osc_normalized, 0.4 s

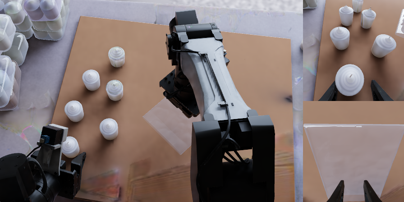R 407 -64 51, -3 -1 -100, -64 -76 3, 32. L 281 170 39, 80 -18 -57, -19 -98 5, 54. Camera 54 -27 806, 43 5 -90, 11 -99 0

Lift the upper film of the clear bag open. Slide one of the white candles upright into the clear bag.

[-0.017, -0.006, -0.051, -0.004, -0.003, -0.015, 0.33, 0.023, -0.005, -0.050, 0.000, 0.041, -0.009, -0.15]
